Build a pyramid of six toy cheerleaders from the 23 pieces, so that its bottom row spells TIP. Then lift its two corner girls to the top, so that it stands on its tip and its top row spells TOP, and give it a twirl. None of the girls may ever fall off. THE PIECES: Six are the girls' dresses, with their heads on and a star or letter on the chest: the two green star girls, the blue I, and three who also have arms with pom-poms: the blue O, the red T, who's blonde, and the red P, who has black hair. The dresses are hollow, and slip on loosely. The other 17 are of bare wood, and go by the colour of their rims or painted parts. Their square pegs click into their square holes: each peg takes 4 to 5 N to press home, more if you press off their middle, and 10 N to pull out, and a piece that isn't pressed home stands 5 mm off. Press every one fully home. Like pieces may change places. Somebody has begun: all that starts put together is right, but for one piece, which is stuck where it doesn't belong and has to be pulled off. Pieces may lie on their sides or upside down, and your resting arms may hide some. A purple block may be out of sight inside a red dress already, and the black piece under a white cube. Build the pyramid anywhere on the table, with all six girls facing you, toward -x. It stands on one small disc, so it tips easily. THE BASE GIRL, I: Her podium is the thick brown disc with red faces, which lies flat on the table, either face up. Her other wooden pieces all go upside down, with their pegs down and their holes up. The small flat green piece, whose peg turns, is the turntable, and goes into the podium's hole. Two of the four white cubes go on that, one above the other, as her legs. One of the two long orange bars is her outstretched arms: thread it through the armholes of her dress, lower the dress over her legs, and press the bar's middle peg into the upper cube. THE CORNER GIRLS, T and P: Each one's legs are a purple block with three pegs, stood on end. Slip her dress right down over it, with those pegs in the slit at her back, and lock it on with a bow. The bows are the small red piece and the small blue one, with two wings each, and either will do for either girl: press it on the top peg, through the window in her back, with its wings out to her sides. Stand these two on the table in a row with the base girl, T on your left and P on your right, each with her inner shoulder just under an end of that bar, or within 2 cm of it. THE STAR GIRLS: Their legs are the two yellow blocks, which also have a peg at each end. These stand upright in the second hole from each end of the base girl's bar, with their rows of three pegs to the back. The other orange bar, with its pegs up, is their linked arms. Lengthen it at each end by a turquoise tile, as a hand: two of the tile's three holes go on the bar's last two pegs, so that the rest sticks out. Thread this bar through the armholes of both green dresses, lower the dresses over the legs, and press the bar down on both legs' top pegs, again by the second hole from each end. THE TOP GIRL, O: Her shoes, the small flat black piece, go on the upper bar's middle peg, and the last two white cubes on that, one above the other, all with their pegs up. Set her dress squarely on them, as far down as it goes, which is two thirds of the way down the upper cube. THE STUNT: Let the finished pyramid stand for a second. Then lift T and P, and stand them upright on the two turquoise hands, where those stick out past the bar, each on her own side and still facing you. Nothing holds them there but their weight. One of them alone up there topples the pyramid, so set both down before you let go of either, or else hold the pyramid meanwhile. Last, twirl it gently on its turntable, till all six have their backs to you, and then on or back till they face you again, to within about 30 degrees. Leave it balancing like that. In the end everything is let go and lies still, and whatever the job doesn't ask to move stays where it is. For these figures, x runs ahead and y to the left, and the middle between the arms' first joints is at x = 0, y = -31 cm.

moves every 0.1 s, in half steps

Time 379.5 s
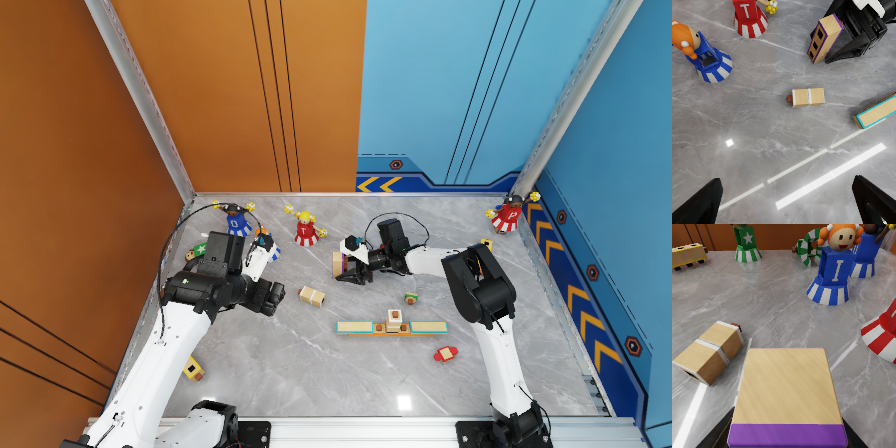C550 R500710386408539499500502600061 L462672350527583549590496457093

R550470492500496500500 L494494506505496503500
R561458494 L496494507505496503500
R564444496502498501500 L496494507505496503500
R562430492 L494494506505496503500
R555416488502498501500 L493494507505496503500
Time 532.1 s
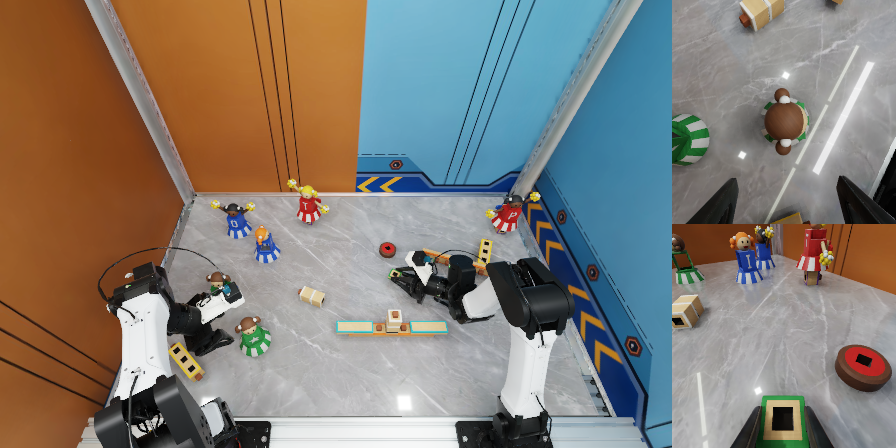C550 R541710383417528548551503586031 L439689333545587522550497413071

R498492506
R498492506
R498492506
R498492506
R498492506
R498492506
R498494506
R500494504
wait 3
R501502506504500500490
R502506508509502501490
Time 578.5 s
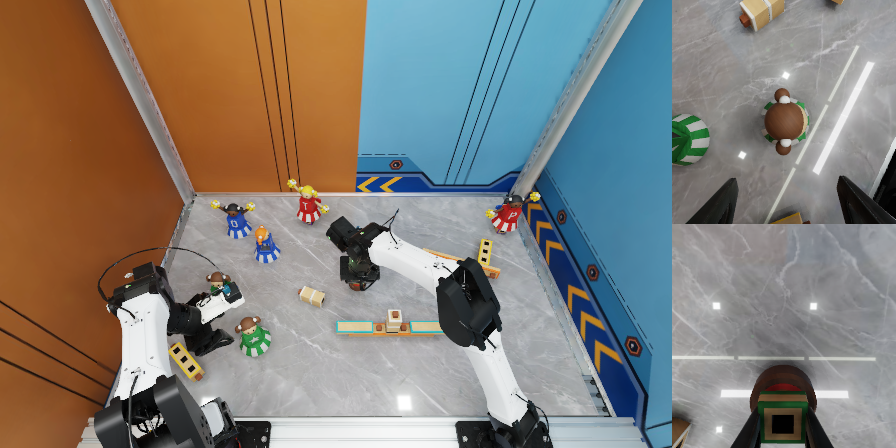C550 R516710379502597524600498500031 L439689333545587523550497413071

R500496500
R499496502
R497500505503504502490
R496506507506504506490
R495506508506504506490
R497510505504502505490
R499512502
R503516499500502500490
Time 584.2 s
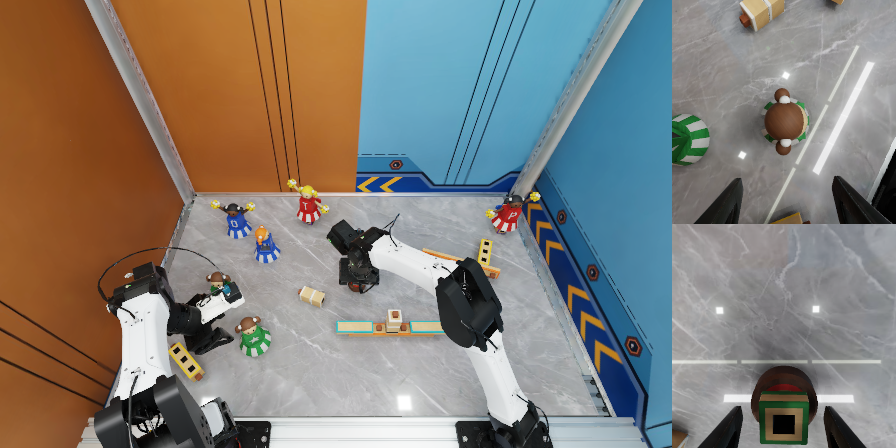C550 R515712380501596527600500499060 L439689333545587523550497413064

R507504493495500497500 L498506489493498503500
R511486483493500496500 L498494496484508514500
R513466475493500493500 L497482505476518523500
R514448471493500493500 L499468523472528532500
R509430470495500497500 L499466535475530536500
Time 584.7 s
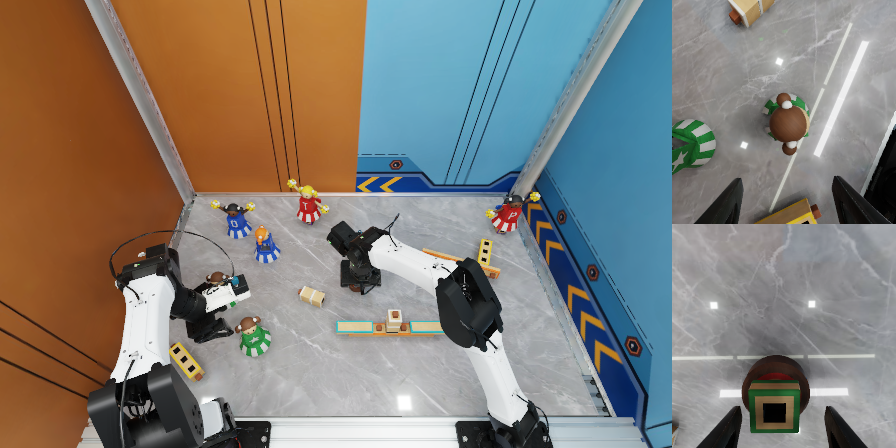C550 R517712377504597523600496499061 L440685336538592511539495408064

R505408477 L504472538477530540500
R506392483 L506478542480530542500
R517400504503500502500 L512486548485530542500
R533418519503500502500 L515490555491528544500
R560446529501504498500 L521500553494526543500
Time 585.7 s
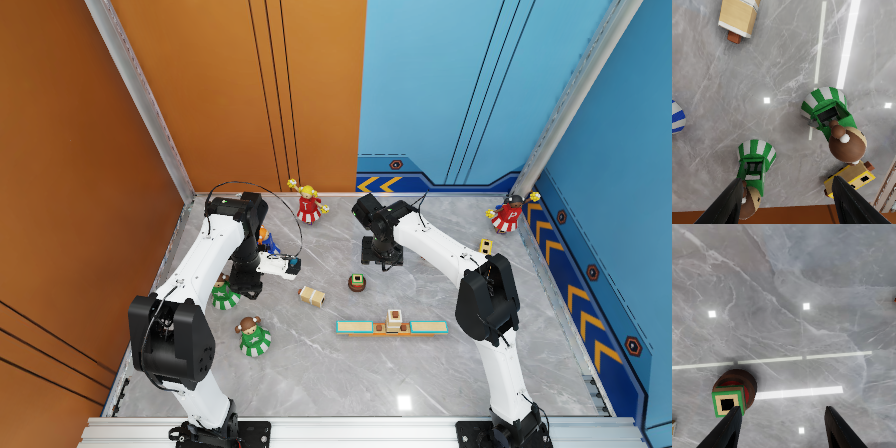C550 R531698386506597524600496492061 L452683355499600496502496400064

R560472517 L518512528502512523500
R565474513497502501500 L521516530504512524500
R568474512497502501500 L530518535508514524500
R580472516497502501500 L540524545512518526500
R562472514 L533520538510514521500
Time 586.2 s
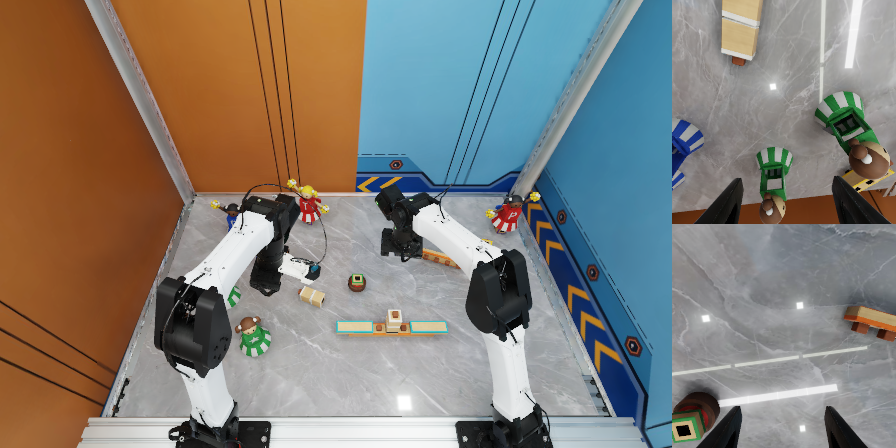C550 R545698392509597523599494487061 L459687360486599498489496401064

R566474511497502501500 L535522539512512522500
R568476508496502502500 L541524540515514521500
R578476507496504502500 L553532543517516525500
R563476502 L544526535514514519500
R568474501496502502500 L542526534514512519500
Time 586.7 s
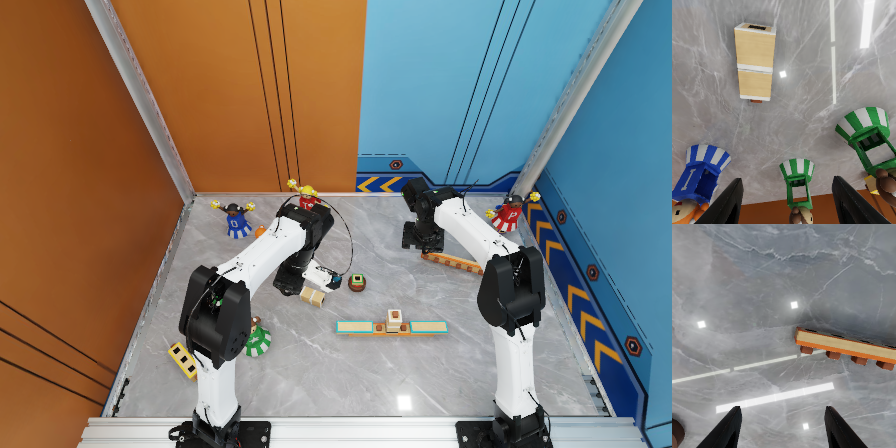C550 R561697397511597521598493479061 L471693364475597505475498403064

R568474498496502502500 L543524532515512517500
R578474497496502502500 L554530534517514518500
R562476492 L545526526514512516500
R568476491496502502500 L538526522514510511500
R569476489496502502500 L533524523513508509500
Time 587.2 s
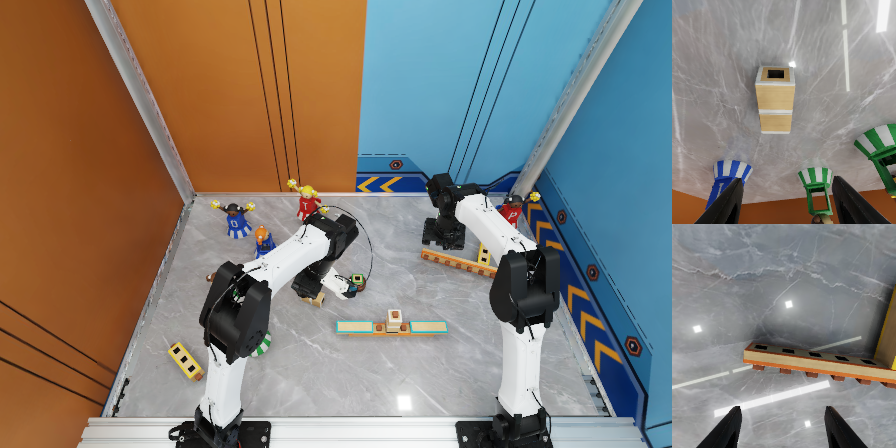C550 R576697399513597519596492474061 L480698366470595512466501406064

R577476490496504502500 L534528524513508509500
R560476488 L526528519509506508500
R565476487495502504500 L515532514507504507500
R567476484495502504500 L501534513506500506500
R574476481495502504500 L495540508503500507500
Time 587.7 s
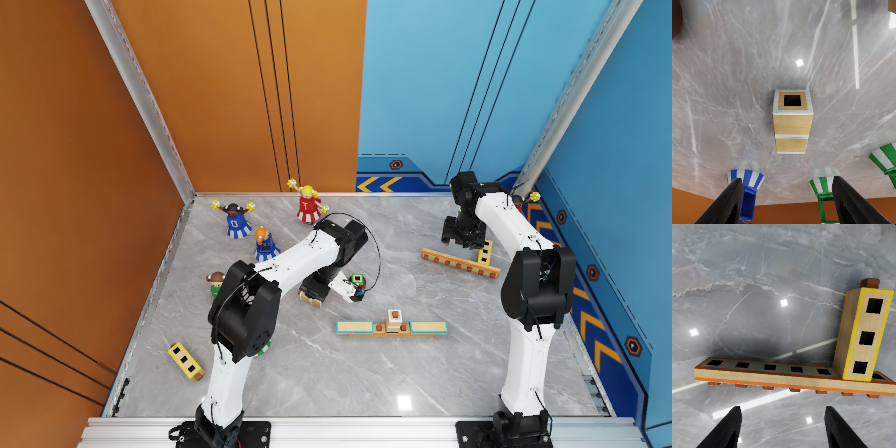C550 R590697399515597517595491469061 L485703368470594516462503408064

R560474481 L491540506500500507500
R552474478498502503500 L490530505500500507500
R540476478497502505500 L490520505500500507500
R535478479497502505500 L489514502500500507500
R529478481497502505500 L487514501500500507500
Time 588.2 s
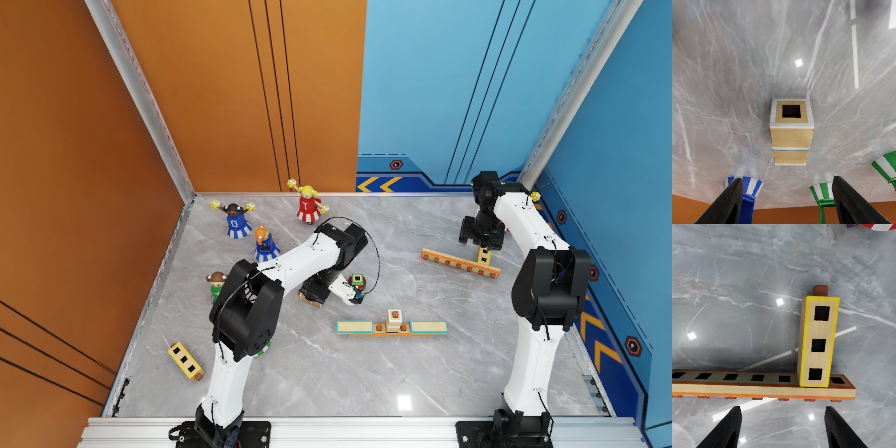C550 R601696398516598515593490465061 L484705367469594515462503408064

R528478482 L487514501500498507500
R521478482500502504500 L487512501500498507500
R515476484 L489510502500498507500
R515476484 L489510502500500507500
R516476486500500504500 L487510501500500507500
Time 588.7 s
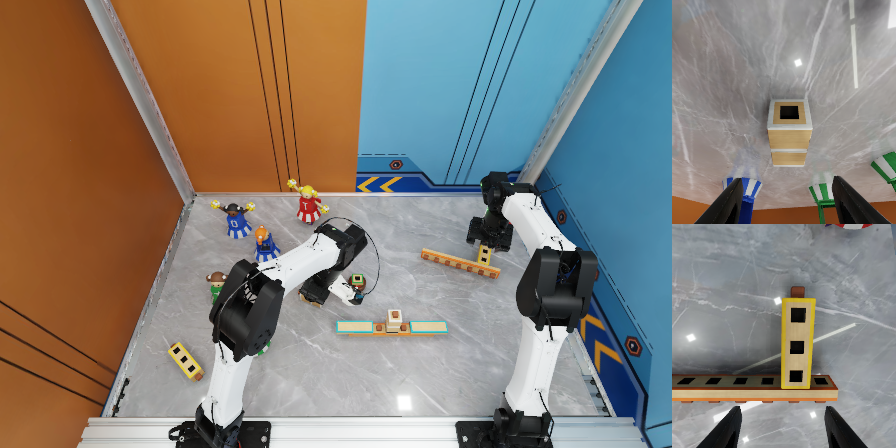C550 R606696397517598514592490462061 L484706367469594515462502408064

R517476487 L487510501499500509500
R510478488 L487510501499498509500
R505478489 L487510501500498507500
R500478488 L487510501500500507500
R498478489 L487510501499500509500
R498478489 L487510501499500509500
R498478489 L487510501500498507500
R498478489 L487510501500498507500
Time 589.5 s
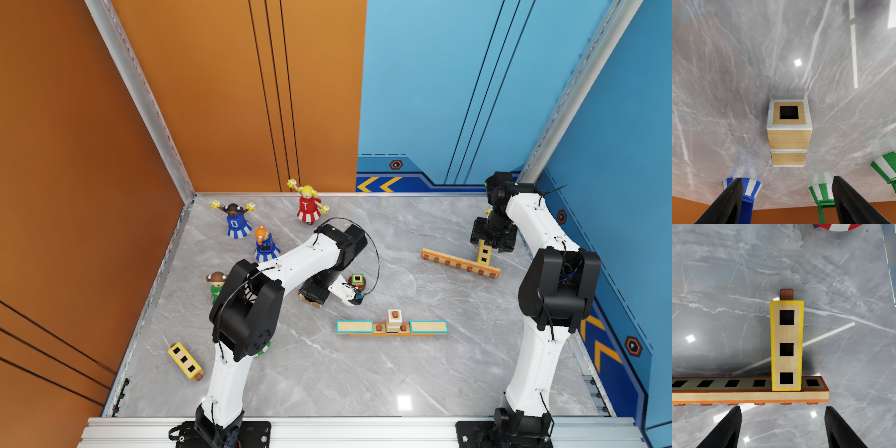C550 R608696396517598514592490461061 L484706367469594515462502408064

R498478489 L487510501500498507500
R498478492 L487510501499500509500
R500480493 L487510501499500509500
R502480494 L488510500500500507500
R500480496 L488510500500500507500
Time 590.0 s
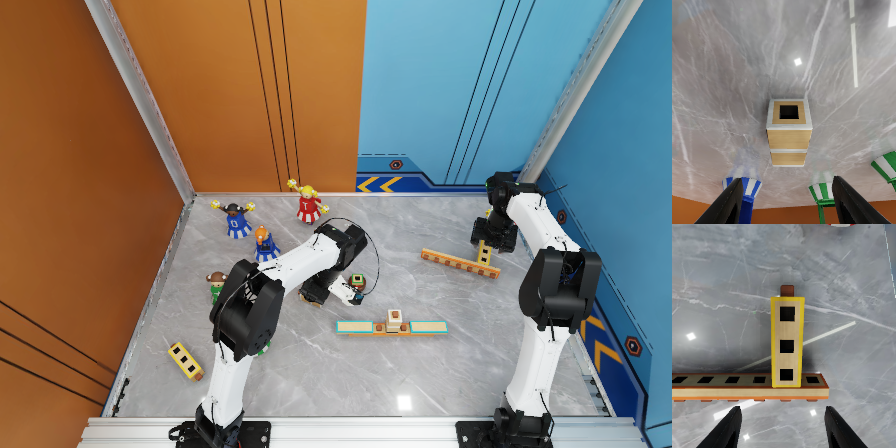C550 R608696396516598513592490462061 L484706367468594515462502408064

R500480496 L490508501498500506500
R499480494 L492506502
R499480494 L492506502
R499480494 L492506502
R499480494 L493506503
R499480494 L491506504
R499480494 L492506502
R499482497 L492506502
R501488498 L493506503
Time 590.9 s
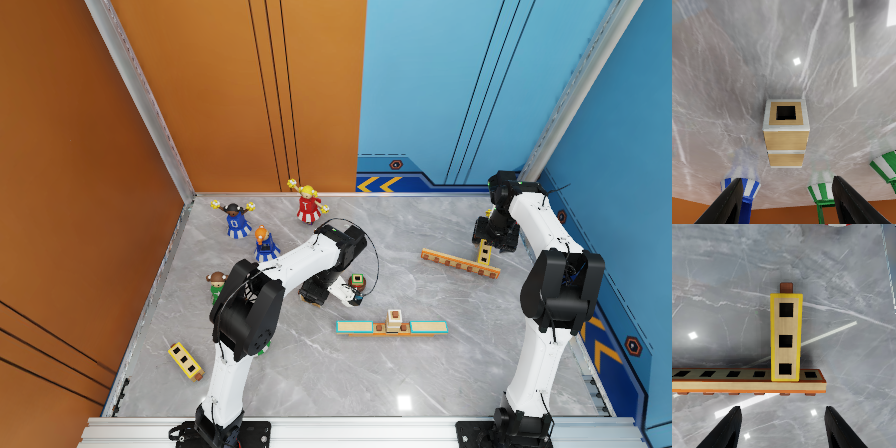C550 R608694395515598513592491462061 L484706367468594515462502408064

R499494502 L493506503
R501496503 L493506503
R500496504 L493506503
R500496504 L493506503
R500496504 L493504503
R500496504 L493502503
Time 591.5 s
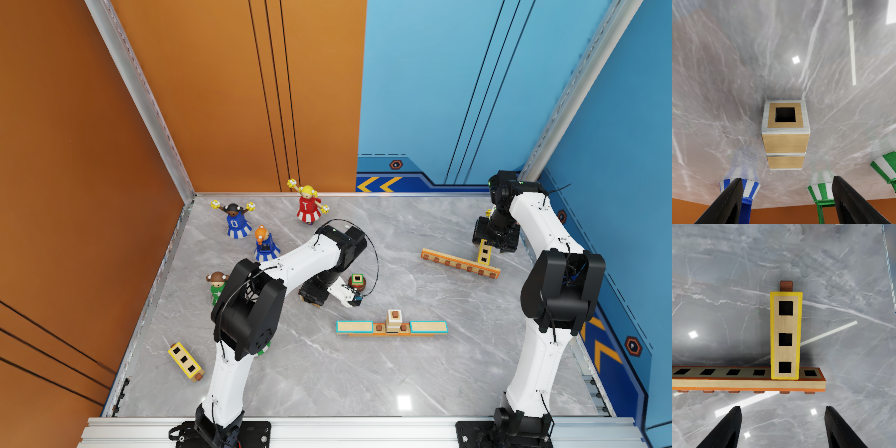C550 R608694394514598513592491462061 L483707367467593514462501408064

R500496504 L496500502
R500496504 L496498502
R501496506
R501498503
hold
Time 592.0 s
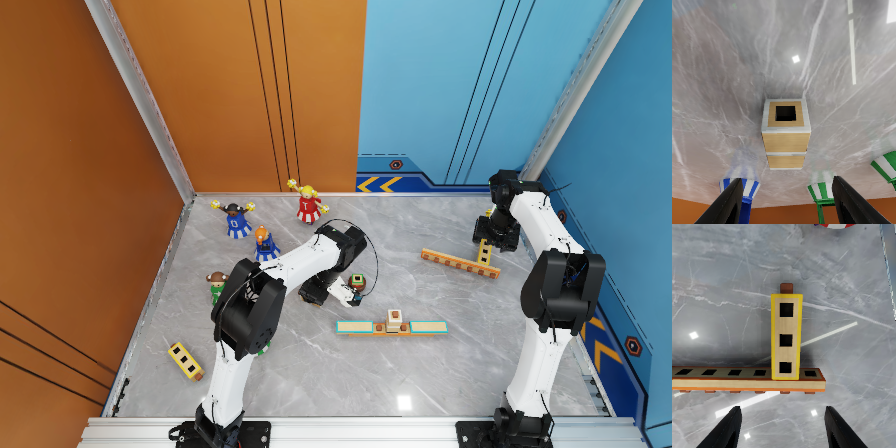C550 R608693395514598514592492462061 L483707367466593515462501407064

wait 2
L492514512504500500500
L490526520507500500500
L489530521509500501500
L490532515504502500500
L495530511
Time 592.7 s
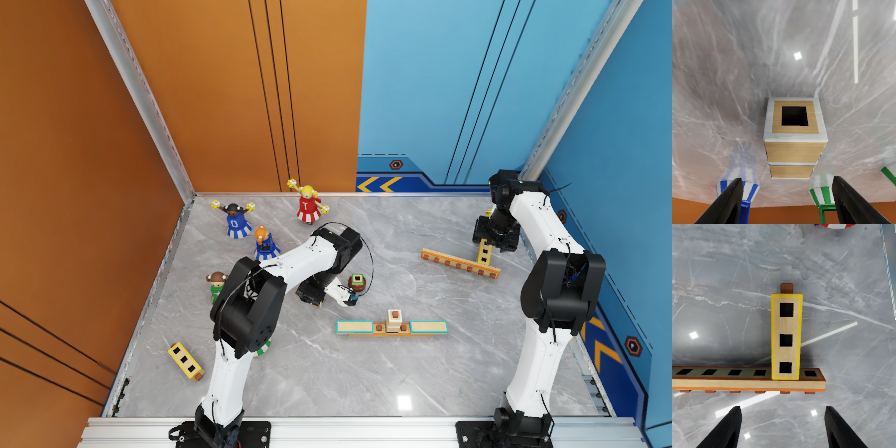C550 R607693395514598514592492463061 L480711369465592516463503407064

L497524508
L497524505
L497522505
L495524504
L497520505
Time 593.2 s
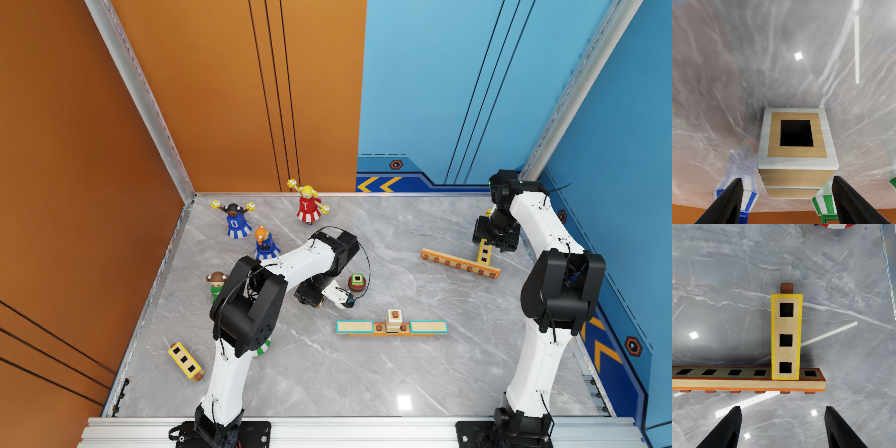C550 R608693395514598514592492462061 L479714370465592516463503407064

L494518501499502502500
L494518498
L493518496496502502500
L495514497
L498510499
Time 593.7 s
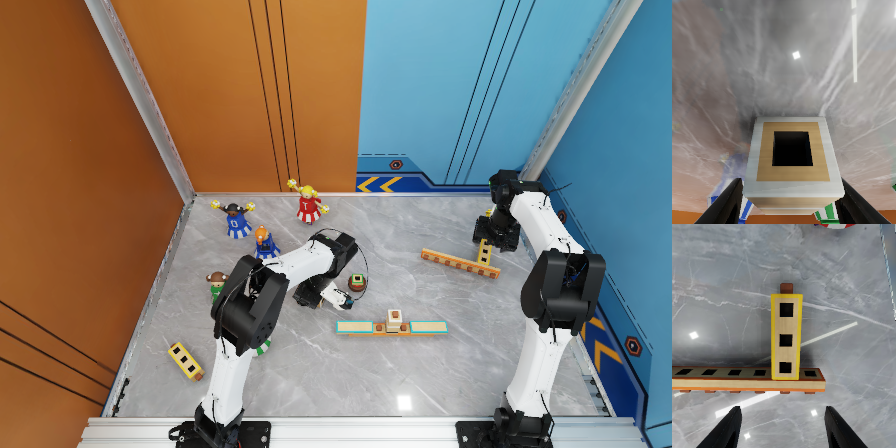C550 R608693395514598514592492462061 L478716369464592515463501407064

L501506498
L501504498
L501504498
L501504498
L501506498
L501504498
L501504498
L501504498
L501504498
L501504498
L501504498
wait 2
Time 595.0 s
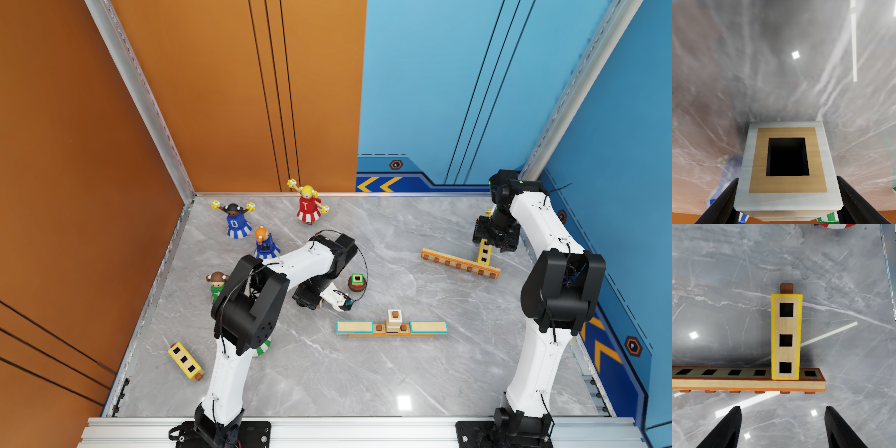C550 R608693395514598514592492462061 L477717369464592515462501407064

hold
hold
L502500501501500498460
L502500501501500498460
L502500501500500500460
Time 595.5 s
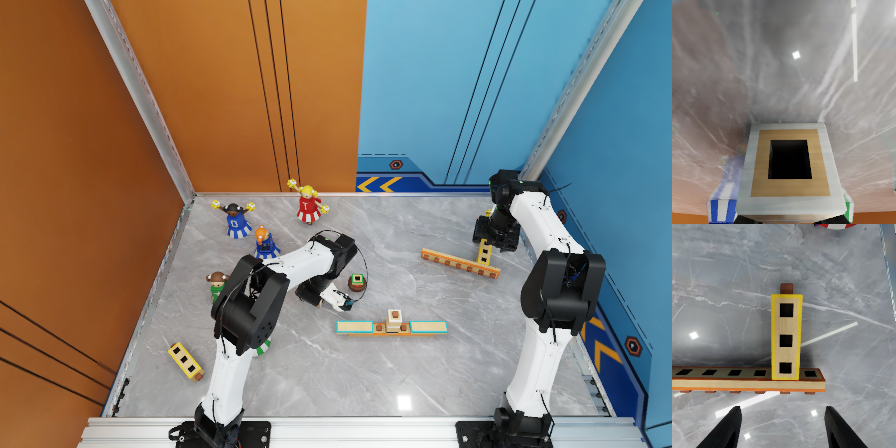C550 R608693395514598514592492462061 L477717369464592515462501407031

L502498501500500500469
L502498501500500500469
L502498501500500500469
L500482493497500501490
L496464483493500500490
L505452484493498496490
L515440491495496490490
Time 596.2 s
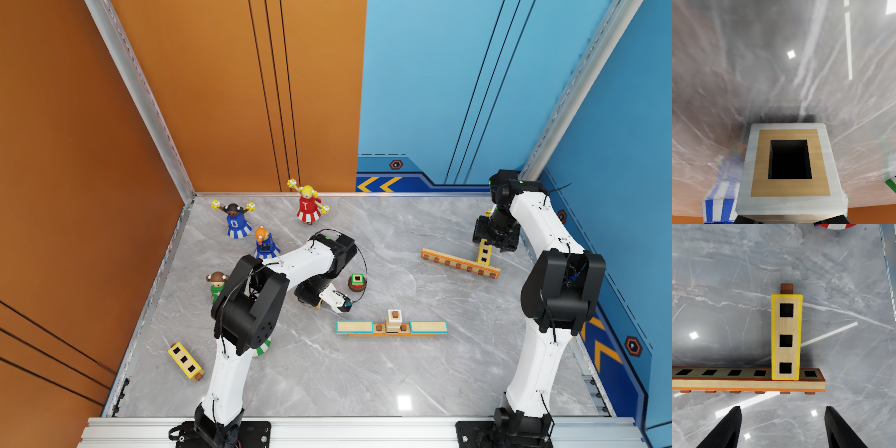C550 R608693395514598514592492462061 L477716368463592512462497407031

L536438499498490473490
L550442503498484458490
L556444505498478447490
L560442507499474442490
L563438512500474441490
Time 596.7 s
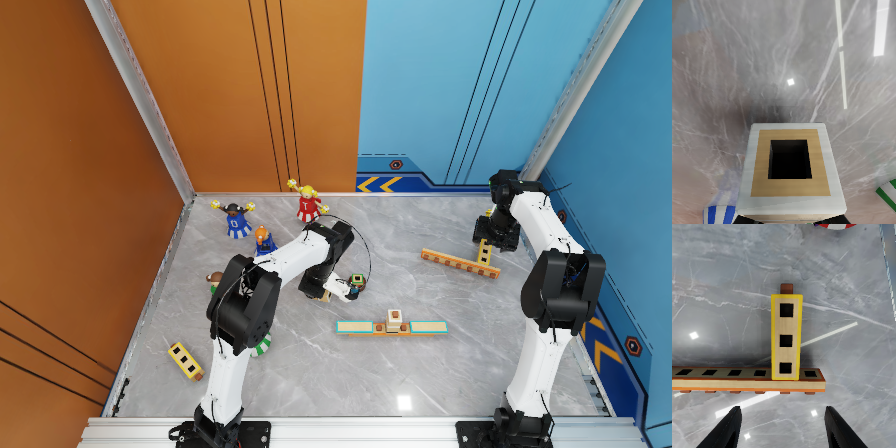C550 R608693395514598514592492462061 L484711368482598506471500404031

L570434516501474439490
L573432520502476437490
L575428524503478436490
L575426527504480434490
L577422532505480432490
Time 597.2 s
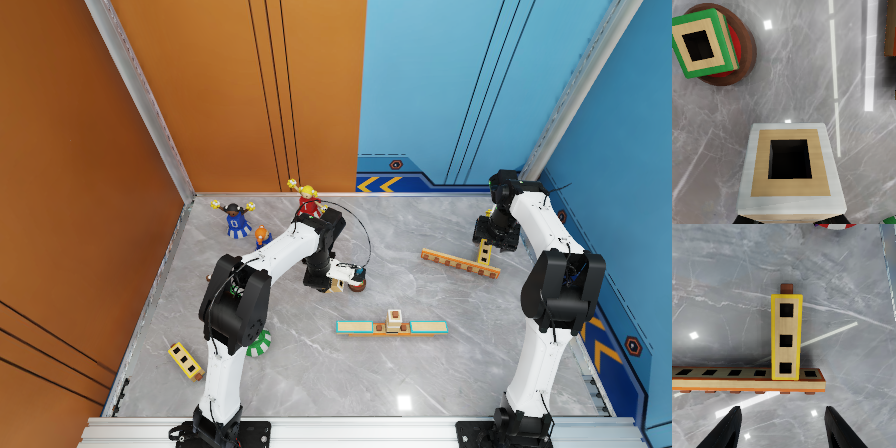C550 R608693395514598514592492462061 L493707370511599501485503401031

L576422534506482431490
L577420535506484431490
L576420534506486431490
L573424530506488431490
L567430526505492429490
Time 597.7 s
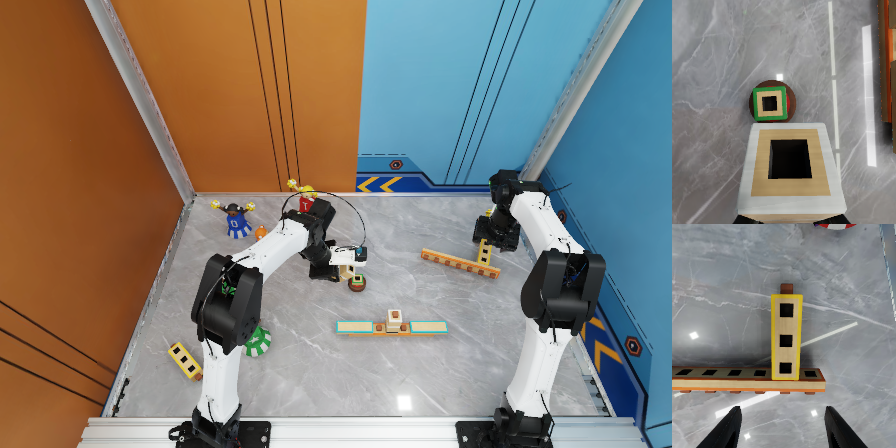C550 R608693395514598514592492462061 L503702375543590503496505400031

L562434525505494429490
L558434528506496428490
L557432527507498426490
L552432523508502427490
L547430523510506425490
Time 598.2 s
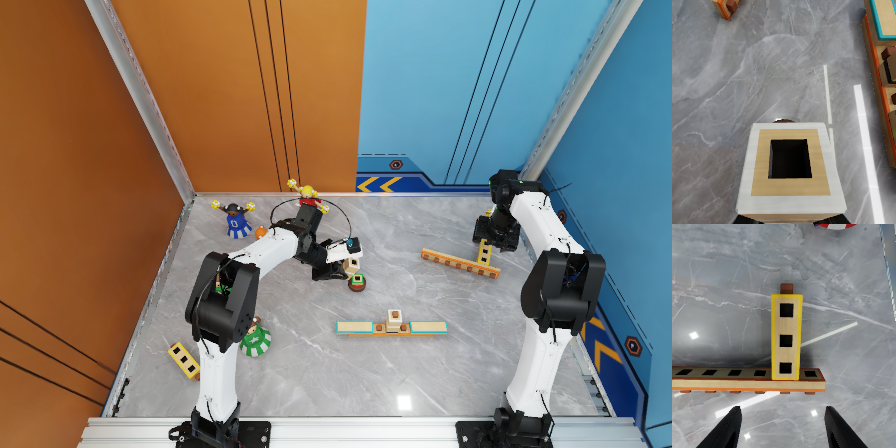C550 R608693395514598514592492462061 L510702378570572503503501400031

L539434518511510427490
L532440513510512428490
L523456505508512443490
L517468504504510457490
L513478501502508468490
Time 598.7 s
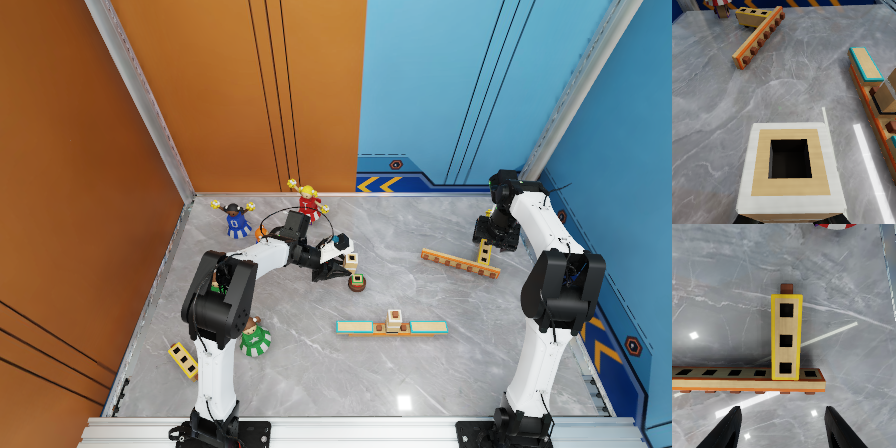C550 R608693395514598514592492462061 L512699379587549502502501400031

L508486498499506476490
L505490496498506480490
L502490497499506483490
L502492497498504485490
L500494496498504485490
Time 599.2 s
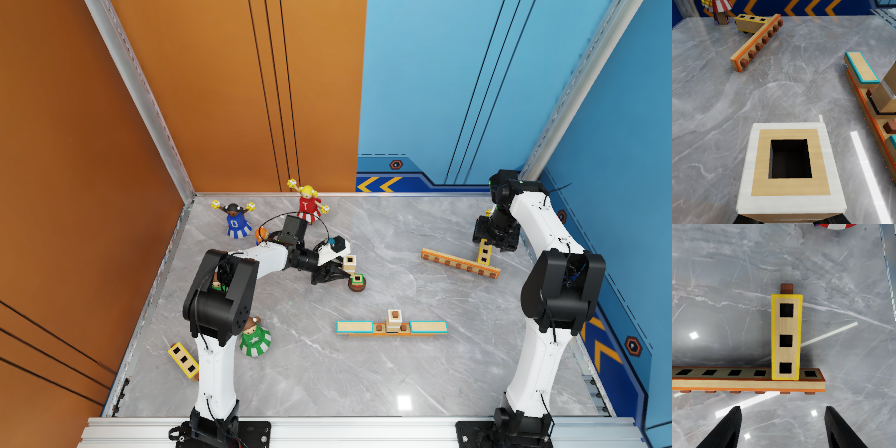C550 R608693395514598514592492462061 L512701379589545501502499400031

L502490497500504486490
L504484500500504486490
L506480502501504487490
L507480500500504488490
L507480500500504488490
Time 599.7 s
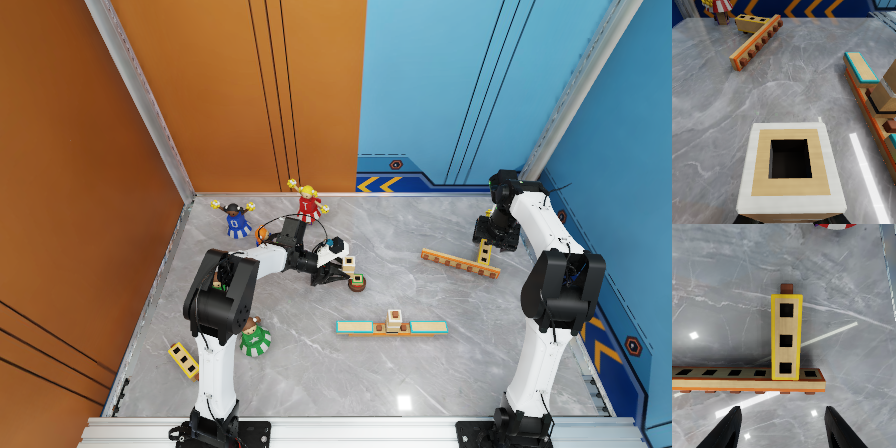C550 R608693395514598514592492462061 L512702378590543501502498400031

L506482499500504488490
L506482499502504489490
L506482499502504489490
L506482499502504489490
L506482499502504489490
L506482499500504488490
L506480499500504488490
L506480499502504489490
L506482499502504489490
L506482499502504489490
L506482499502504489490
L506480499501504491490
L506480499501504491490
L504482500501504491490
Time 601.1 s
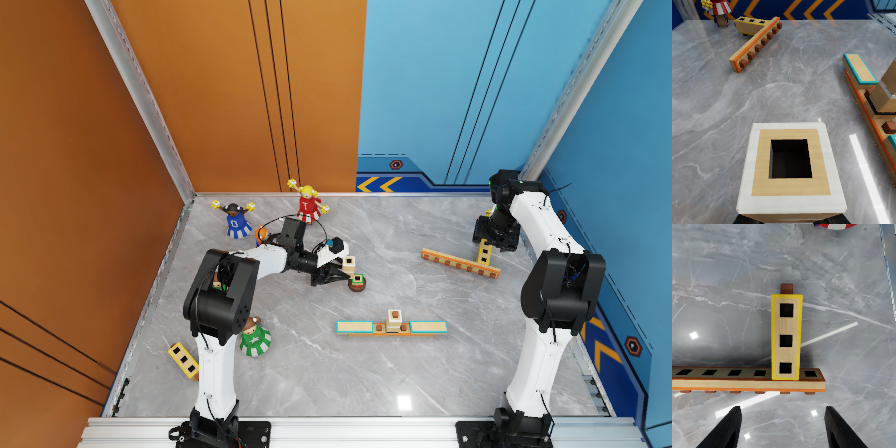C550 R608693395514598514592492462061 L512702378591542501501498400031

L504482500501504491490
L504484500501504491490
L503484502500504493490
L503484502502502494490
L503486502502502494490
L503484502502502494490
L503484502502502494490
L519486507503502492490
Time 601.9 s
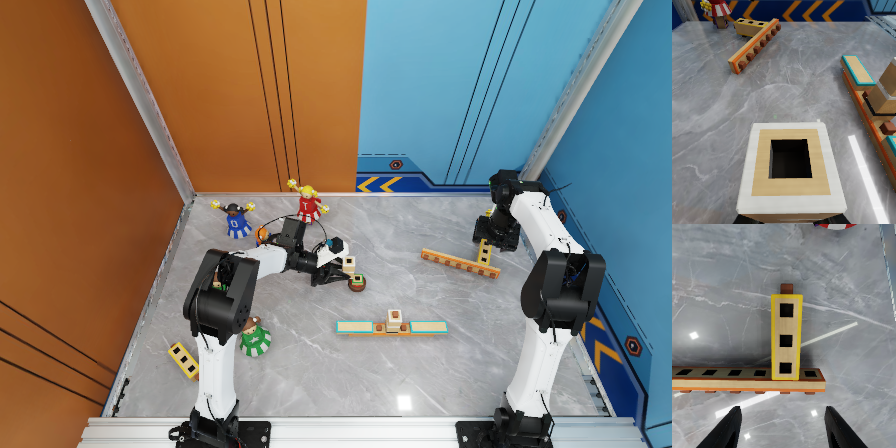C550 R608693395514598514592492462061 L512702378591542500501498400031

L533486512504500490490
L541488514505500492490
L541488514505500492490
L536488511506500494490
L524494511505500496490
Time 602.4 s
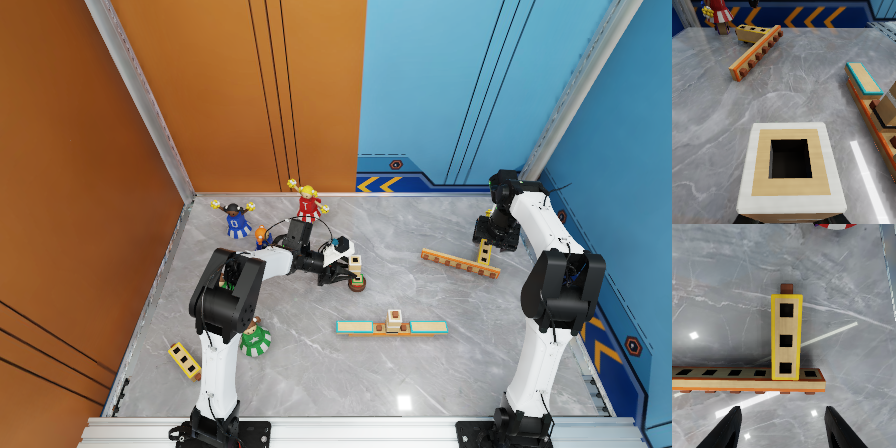C550 R608693395514598514592492462061 L517702379592539501501498400031

L516498508
L514504504503500499490
L512506500
L513508499501502498490
L511506498
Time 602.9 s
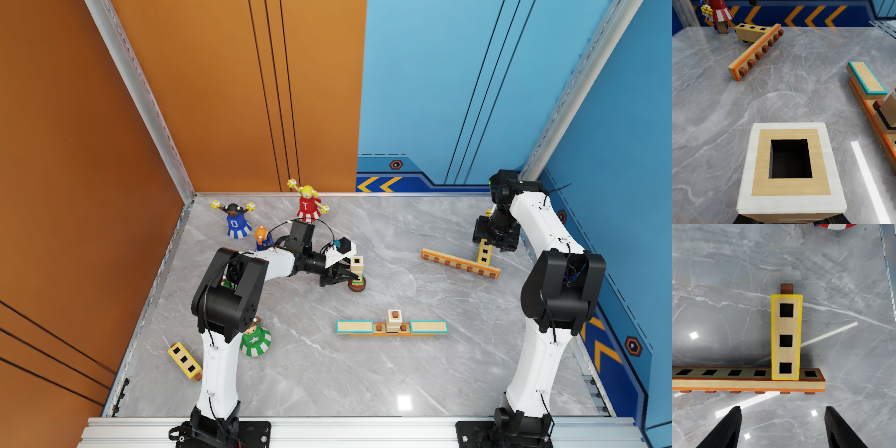C550 R608693395514598514592492462061 L518703379592539501502498400031

L509502501
L509496501
L509494501
L509494501
L509494501
L509494501
L509494501
